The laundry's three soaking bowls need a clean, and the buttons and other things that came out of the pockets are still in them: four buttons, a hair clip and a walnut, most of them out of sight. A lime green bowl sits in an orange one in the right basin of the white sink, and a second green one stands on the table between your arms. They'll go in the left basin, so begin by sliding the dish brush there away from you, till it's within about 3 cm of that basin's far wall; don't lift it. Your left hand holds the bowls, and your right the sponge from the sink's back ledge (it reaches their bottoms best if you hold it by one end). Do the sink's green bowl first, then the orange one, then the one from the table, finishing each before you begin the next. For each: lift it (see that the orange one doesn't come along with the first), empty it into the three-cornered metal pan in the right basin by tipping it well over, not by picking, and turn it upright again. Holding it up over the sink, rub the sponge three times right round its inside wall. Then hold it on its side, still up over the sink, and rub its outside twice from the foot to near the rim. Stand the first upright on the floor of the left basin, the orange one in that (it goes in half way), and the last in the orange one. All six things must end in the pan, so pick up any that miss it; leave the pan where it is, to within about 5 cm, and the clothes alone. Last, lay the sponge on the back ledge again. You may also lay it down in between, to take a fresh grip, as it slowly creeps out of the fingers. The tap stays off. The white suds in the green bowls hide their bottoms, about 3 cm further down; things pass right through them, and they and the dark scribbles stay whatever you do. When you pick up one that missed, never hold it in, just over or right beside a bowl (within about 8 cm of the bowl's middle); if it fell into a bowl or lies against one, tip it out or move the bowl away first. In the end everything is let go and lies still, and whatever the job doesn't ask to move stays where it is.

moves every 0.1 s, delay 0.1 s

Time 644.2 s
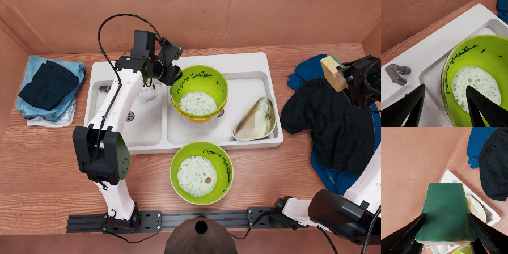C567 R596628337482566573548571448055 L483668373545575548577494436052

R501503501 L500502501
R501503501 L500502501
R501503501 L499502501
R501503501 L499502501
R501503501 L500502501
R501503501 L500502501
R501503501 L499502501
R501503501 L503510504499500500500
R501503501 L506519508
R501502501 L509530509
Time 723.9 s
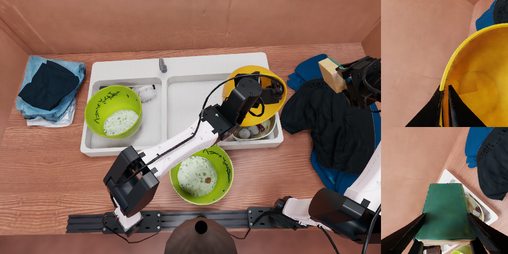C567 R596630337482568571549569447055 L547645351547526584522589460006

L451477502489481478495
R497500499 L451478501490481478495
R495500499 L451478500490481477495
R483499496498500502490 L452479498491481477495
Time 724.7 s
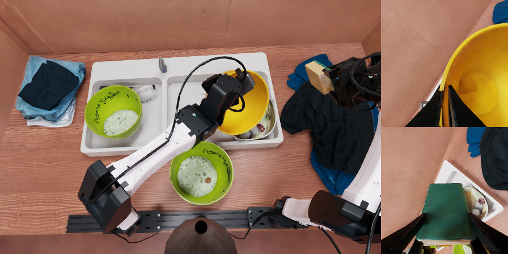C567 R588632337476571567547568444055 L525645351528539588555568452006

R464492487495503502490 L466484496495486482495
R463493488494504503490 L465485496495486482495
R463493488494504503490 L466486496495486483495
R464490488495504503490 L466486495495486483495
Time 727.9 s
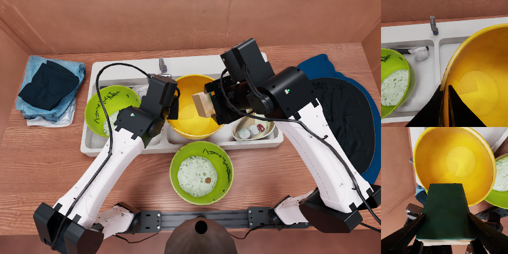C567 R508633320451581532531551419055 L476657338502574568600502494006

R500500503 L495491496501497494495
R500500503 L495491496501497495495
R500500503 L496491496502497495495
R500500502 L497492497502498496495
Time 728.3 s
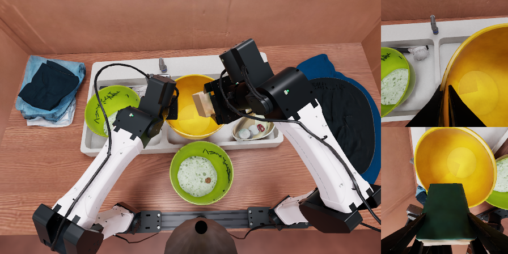C567 R508633321452581533531551420055 L476657337503574567600500495006

L498495498501498497495
hold
hold
hold
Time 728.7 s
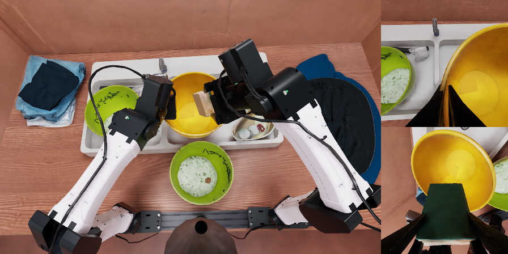C567 R509633321453581534531552420055 L475655337504573569600497497006

hold
hold
R497512508499501498490 L499501500503500504495
R495524517497502495490 L498500501507499507495
R496532518496503493490 L498499501509499509495
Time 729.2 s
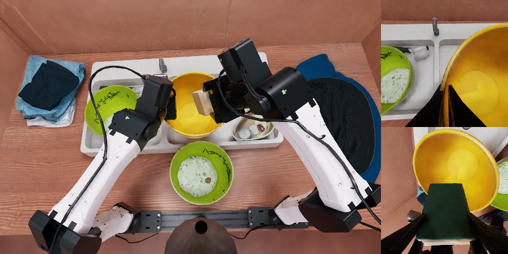C567 R508634323453581535530552420055 L475656337504572569600497498006

R496537520495504491490 L498495500511499511495
R497536521496505490490 L497493500512499512495
R497534521497505490490 L496493500512499513495
R500535523496505490490 L495494500508499510495
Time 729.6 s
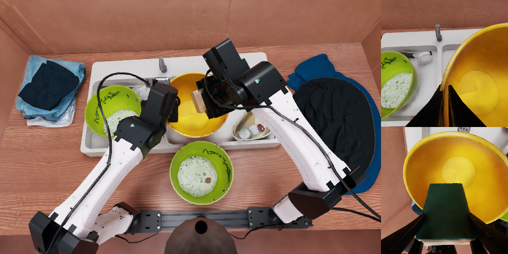C567 R505645330462587532532545417055 L475656337498565576600504499006

R503535524496505489490 L495495500505499508495
R505526520497504491490 L497494501503500506495
R520514519496504492490 L499494500503500504495
R534502517495504493490 L500494500503501503495
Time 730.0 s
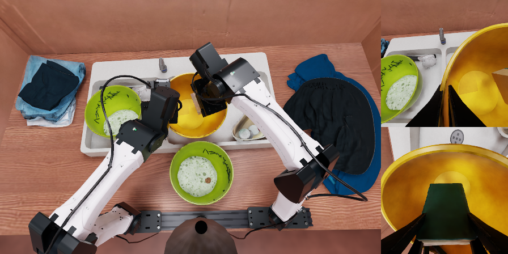C567 R504659335473593526534534413055 L474656337494562578600509500006

R533495516497503495490 L501495500503501503495
R523499498494501497490 L501496500502501503495
R513504477488499497490
R509505472487499498490
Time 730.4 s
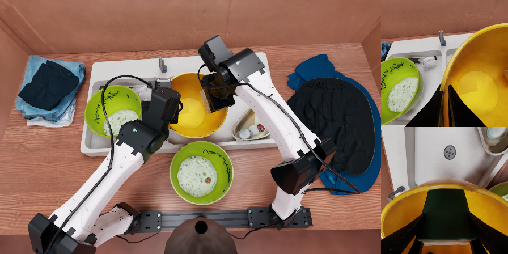C567 R512660337480596520532526409055 L474655337494561579599511498006

R498504468485499503490 L497499501
R488504464483498507490 L496499501
R485504464483498508490 L496499501
R474504464483497512490 L496499502501497499495
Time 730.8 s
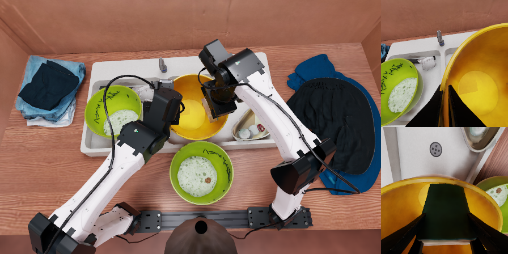C567 R513661331480597511533517407055 L475655337495561579599513496006

R465502466484497516490 L497498502501497499495
R467501471486497516490 L498498502501497498495
R464498482491497519490 L499498502
R459496492494497521490
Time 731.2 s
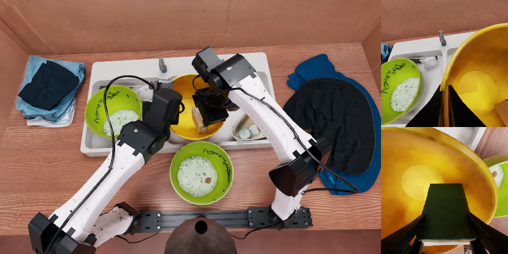C567 R504663323468595498536510407055 L474655337492561579599514499006

R465494493495498519490 L502499501
R467492501499498517490 L504500500
R468493510504499516490 L504500500
R473493508504499513490 L504500500
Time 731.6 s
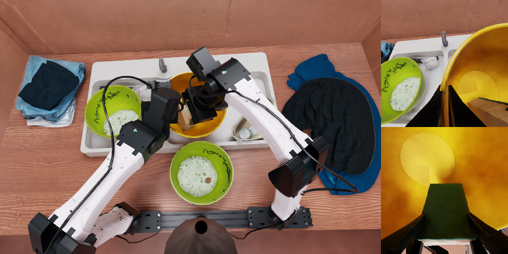C567 R492662327450587501534521408055 L473654337491560580599513501006

R486493513505500508490 L504500500
R495490523509502506490 L504500500
R498491523510502505490 L504500500
R508489528512504500490 L503500500
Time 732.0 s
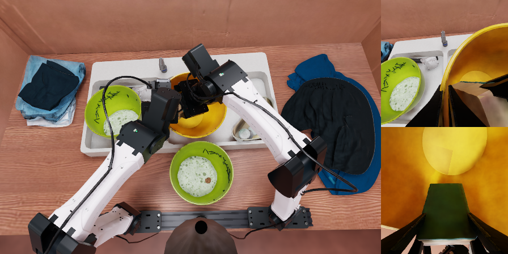C567 R485659332442581510532533411055 L473654337491560580599513502006

R518487534515506495490 L505500500
R520486534514506495490 L506500499500503500495
R529485534515506491490 L504500499
R538487534514507487490 L503500499
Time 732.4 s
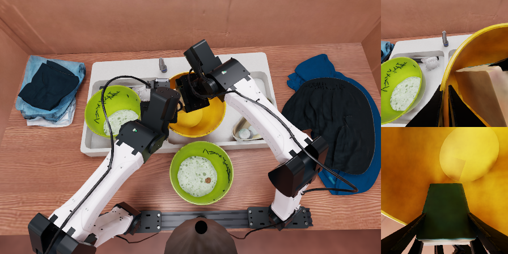C567 R488657338445581520529541414055 L473654337491560580599512502006

R536490529511506486490 L502500499
R542495521508507484490
R546500511504507482490
R543501508503506484490
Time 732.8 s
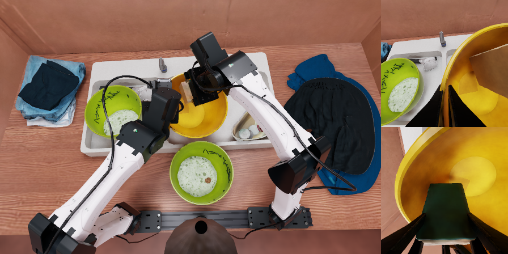C567 R498657343458586528530542415055 L474654337494560580599512499006

R541499501500505486490 L497500500
R542500492496503487490 L497500500
R540499490495503488490 L497500500
R527497482493502492490 L497500500
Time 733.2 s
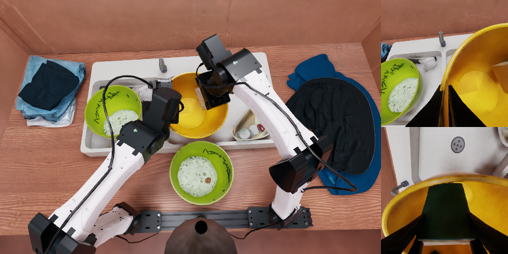C567 R509661340474594523533530411055 L474654337494560580599512499006

R517497472490501495490 L497500500
R512497471490502497490 L497500500
R500496467488501502490 L496500501
R489496461485500506490 L494500501500497501495
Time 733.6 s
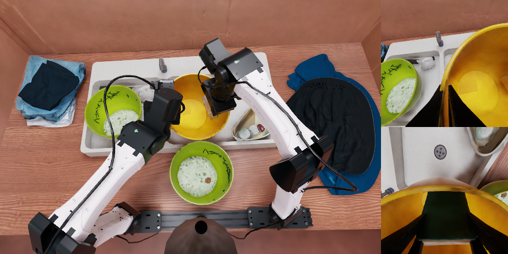C567 R513663334481597513534519408055 L476655337496561579599512496006

R486497459484499508490 L492499502501496501495
R473496459484497514490 L492497503502495500495
R466496465485497518490 L494498503502496500495
R469494469488498517490 L496498502501497499495
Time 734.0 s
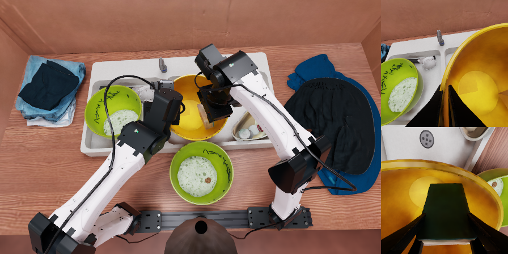C567 R508664326476597501535510407055 L475655336494561579599514497006

R465491480492498519490 L499499501
R459489487495497522490
R464488489495497520490 L504500500500501497495
R467487497500497519490 L506501499499503498495
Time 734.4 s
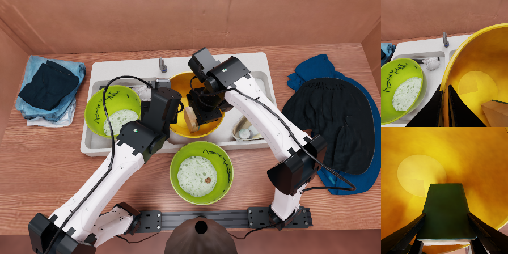C567 R497665325460592498535513407055 L473654337490559580599514502006

R467486507504498518490 L507502499499504498495
R473487504504498515490 L507502499498504499495
R485485511507500510490 L505503498498503500495
R494484521511502508490 L504503498498503500495
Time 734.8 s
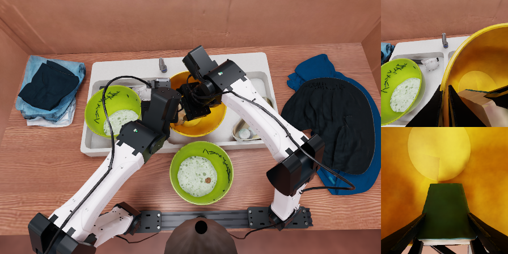C567 R488662330446584505533527410055 L473654337491559580599512502006

R498484520510502506490 L504502498498503500495
R509483525512503501490 L503502498
R517479531516505497490 L505502498499503500495
R518478532516505497490 L505501499
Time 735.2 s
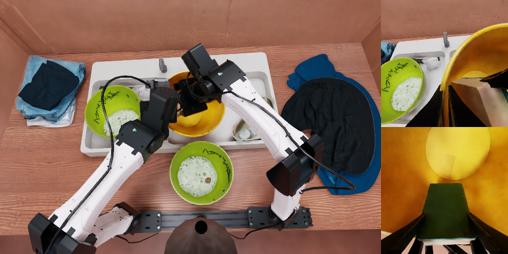C567 R486661335443581512531535412055 L472654337491560580599512502006

R528478534517506492490 L504500499
R538480535516508488490 L503500499
R537483530514507488490 L502500499
R542490521509507485490
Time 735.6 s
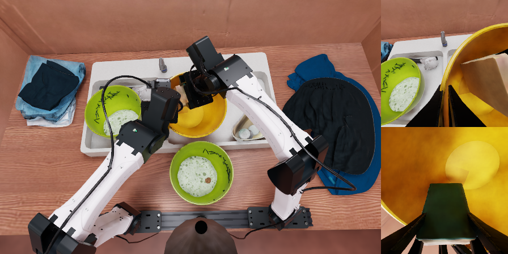C567 R492657342451583525530543415055 L474654337493560579599512500006

R544496512505506483490
R543497509504506484490 L498500500
R530496509504504489490 L496499501
R526496505502503491490 L496499501
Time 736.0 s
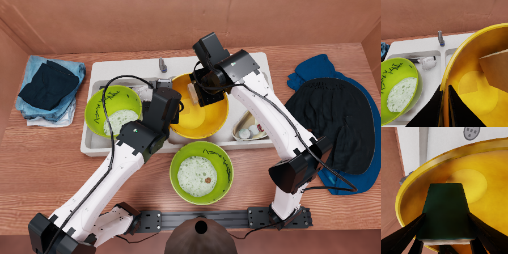C567 R502658343465589528532540414055 L475655337495561579599511498006

R525496500500503493490 L495499501
R524496499499503494490 L495499501
R522496499499502495490 L496500501
R519495498499502496490 L497500500
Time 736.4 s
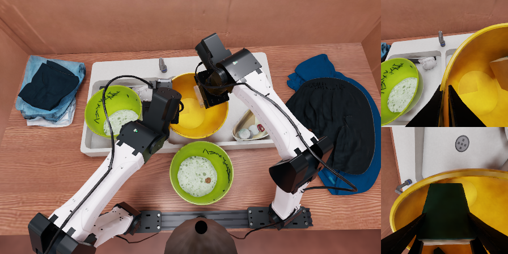C567 R507659342473593526533535412055 L475654337494560580599511499006

R517494499500502496490 L497500500
R517494499500502496490 L498501500
R517494499500502496490
R517493499500502497490
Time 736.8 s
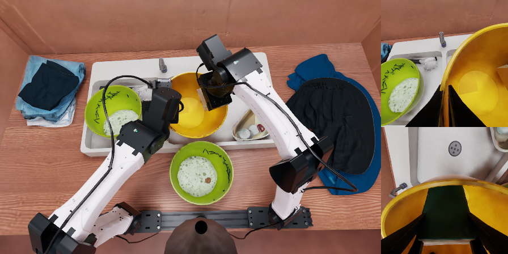C567 R510660340477594523533530411055 L474654337493560580599512499006

R514492501
R513492502
R511491502
R511491502
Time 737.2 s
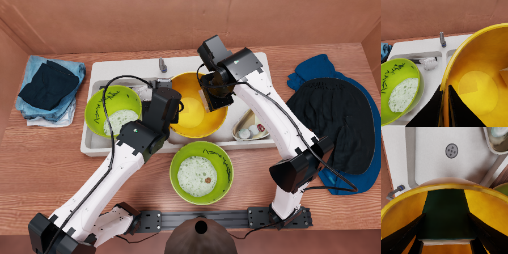C567 R511661339478595522533528410055 L474654337493560580599512499006

R511491502
R511491502
R509491503
R508491503
R506492502
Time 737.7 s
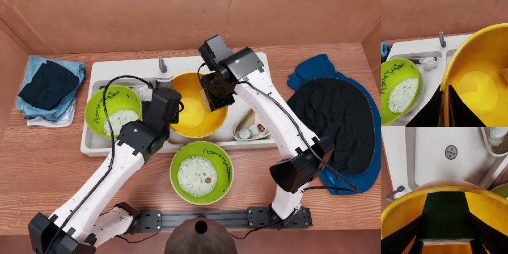C567 R512661339479595521534528410055 L474654337494560580599512499006

R505493502
R504494502 L498500499
R504495502 L498501499
R503497502 L498501499
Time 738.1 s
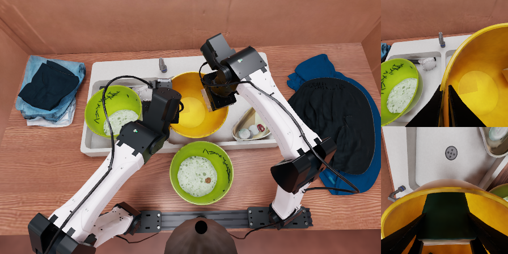C567 R513659339478595522533528410055 L475654337494560580599511499006

R502498502 L499501499
R502499502
R502500502 L498501500
R502500502 L498501500
R502500502
R502500502
R502501502
R502501502
R501501501
R502501501
R502501501
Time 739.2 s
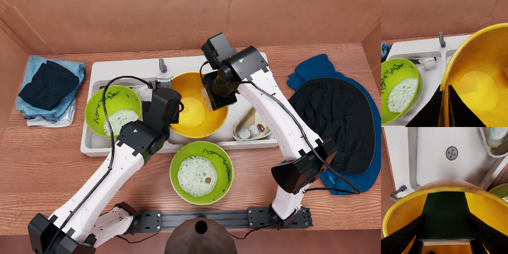C567 R513659339478595523533529410055 L474654337494560580599511499006

R503505486494500498490
R505509471487500497490
R504510468486500497490
R492510463483499502490 L497498503
R480513456480498506490 L496497503502497500495
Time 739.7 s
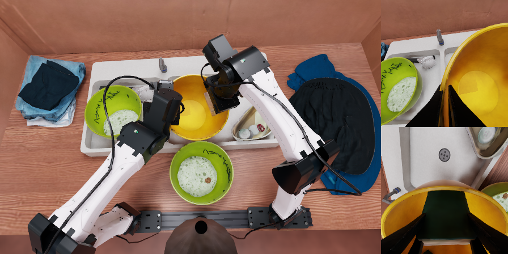C567 R515659335481597518533523409055 L475655336495561579599512496006

R476514456479497507490 L496497503502497500495
R465514453478495513490 L496497503502496499495
R452513452477493518490 L497497503502497499495
R450512452477492519490 L497497503502496498495
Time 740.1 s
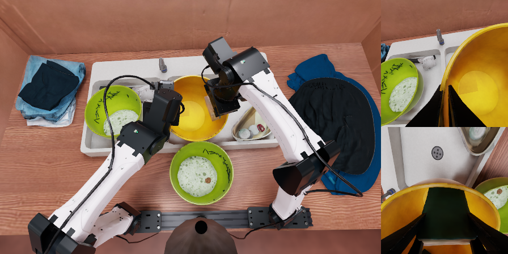C567 R515660331479597512531518407055 L475655336495562579599515495006

R440509458480491523490 L499496504502497497495
R436507469484491526490 L504498502501499496495
R443506472485492523490 L508500501499502495495
R444503479489491523490 L511503498497505497495
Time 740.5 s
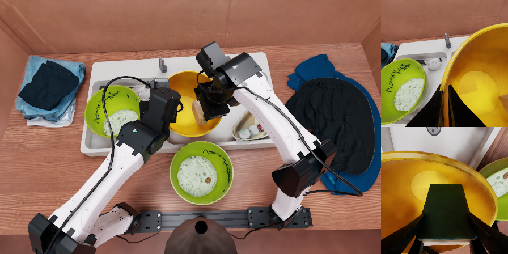C567 R505661329467594507532518407055 L472654337488558580599515503006

R444502488494491523490 L511503498497506498495
R451504485494491519490 L510503498498506499495
R461503489496492514490 L508502499498505499495
R466500499500493512490 L506501499499504500495
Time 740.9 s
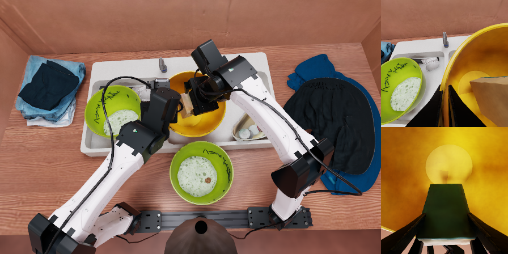C567 R494659334450585514529532410055 L473654337491559580599512502006

R470500497500493511490 L504500499
R481500501502494505490
R490499507504496501490
R490499506504496501490
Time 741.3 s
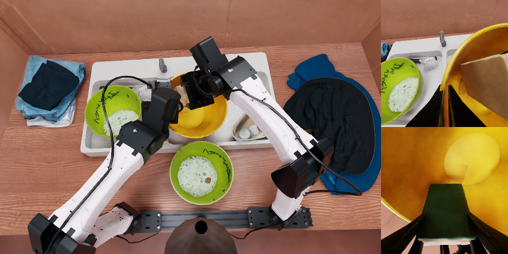C567 R491656340446581523526542413055 L474654337493560580599511500006

R499497511505497497490
R508497516506499493490
R507498516506499493490
R513508510502499490490
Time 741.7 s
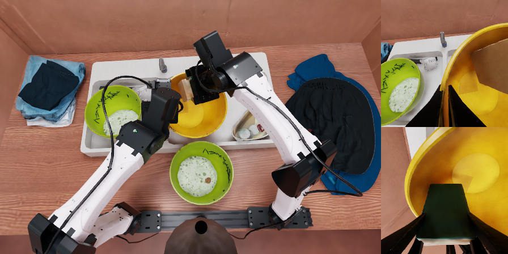C567 R497652344453582532526548416055 L474654337493560580599512500006

R522516504498500486490 L500502499
R522518503497501486490 L499503499
R527522499494503485490 L495501500500498502495
R535526495491504483490 L491500501500496503495
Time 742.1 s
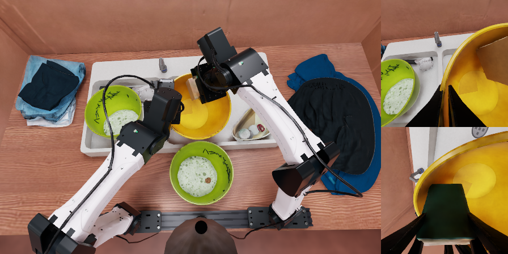C567 R502651343461586533531546417055 L477654337499561579599509495006

R535526495491505483490 L488500501501494503495
R533527486487505484490 L484497503502492503495
R532529476483506484490 L479494505504490504495
R529529476483506486490 L480494505504490503495
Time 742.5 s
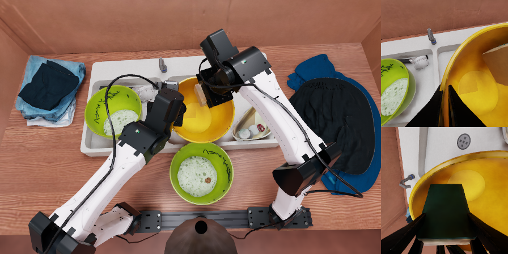C567 R511654339472593526534535413055 L477656336499562578599511493006

R498523468482501497490 L499496501502498499495
R488524458478500500490 L502497500
R484524456477499502490 L502497500
R472523451476496507490 L502497500
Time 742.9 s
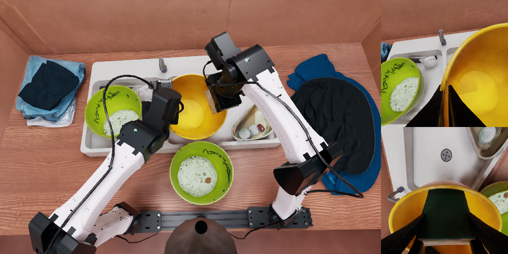C567 R516657335480596519532525409055 L474655337494562579599514497006

R460522444473494513490 L500496502502498498495
R458520444473493514490 L500495502503498498495
R458507454477493515490 L499494503504496497495
R457495462480493516490 L499493504504496496495
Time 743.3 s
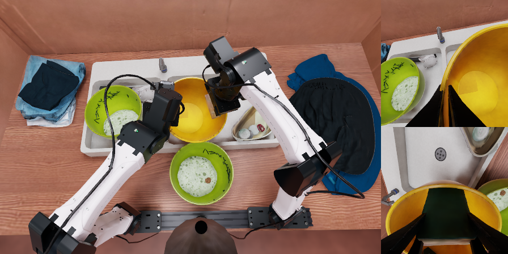C567 R515659333480597516530522407055 L475656336494563577598516494006

R457480465486494518490 L499494503504496495495
R462474478494495516490
R470471480501496515490 L507504496497505500495
R475466477506496515490 L511506495495508501495
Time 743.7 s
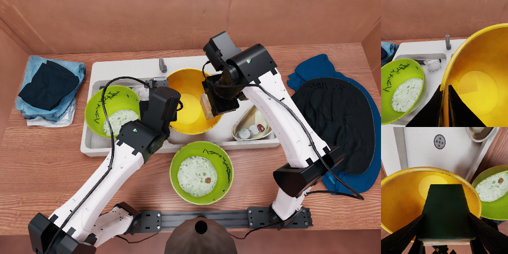C567 R512651329471595515529523407055 L471653338488557581599512506006

R476474475504495513490 L512507496495508501495
R481473471505495512490 L512505497497508501495
R482476473506496511490 L512503498498508501495
R481487475502495509490 L509502499499506501495
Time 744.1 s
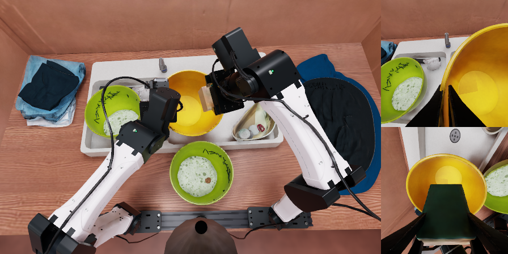C567 R511637327462587532524542413055 L472654337489559580599513504006

R482483476504495509490 L508499499502506502495
R481479479506495509490 L508496499504505504495
R480484480504494508490 L504498498504504505495
R481481481504494507490 L503498496506504509495
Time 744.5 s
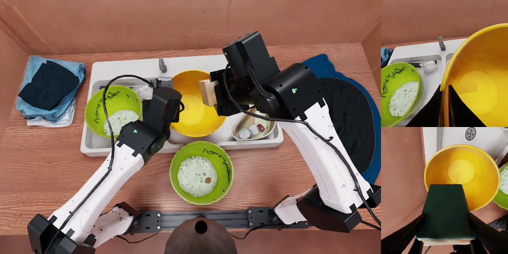C567 R512626325458578547518558420055 L475652338495556582599513497006

R480477484505493508490 L502496497509504512495
R477480486504492507490 L501497496508503512495
R477473490504492508490 L500495496510504515495
R477468494504492509490 L501493496513505517495
